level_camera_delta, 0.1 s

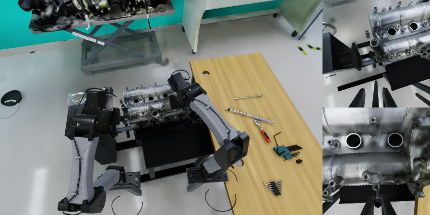R 70 741 468, -8 90 42, 98 -1 20, 12. L -221 654 362, 4 81 59, 100 0 -7, 26. Camera 981, -2 86 51, 100 2 0

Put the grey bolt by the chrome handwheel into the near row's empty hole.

R500500500500500500488 L501499503501499499501
